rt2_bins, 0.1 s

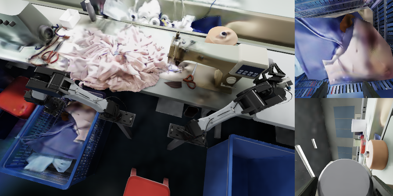R 415 -535 198, 97 11 19, 19 2 -98, 85. L -43 621 -69, -2 18 -98, 99 -14 -4, 54. Camera -206 -34 833, 40 11 -91, 26 -97 0

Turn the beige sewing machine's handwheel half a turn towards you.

0 127 127 128 128 128 127 0 128 128 128 128 128 128 102
